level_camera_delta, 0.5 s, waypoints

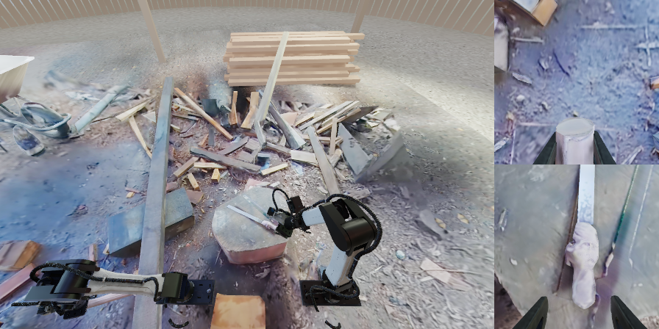R 136 912 382, -46 87 19, 45 4 89, 58. L -744 1008 73, -47 87 -14, -29 -1 96, 29. Camera 1157, -1 75 66, 100 2 0

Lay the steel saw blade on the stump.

R508423504504500500501 L520528431501503489471
